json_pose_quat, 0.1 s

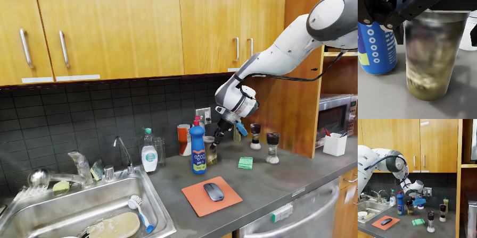R 717 93 98, 31 45 -83, 83 -56 0, 87. Camera -21 575 441, 90 -38 -21, -40 -91 -8
{"arm": {"position": [0.717, 0.093, 0.098], "rotation": [0.133, -0.846, -0.450, -0.255], "gripper": 0.087}}

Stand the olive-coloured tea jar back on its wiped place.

{"arm": {"position": [0.716, 0.093, 0.098], "rotation": [0.134, -0.845, -0.450, -0.255], "gripper": 0.083}}
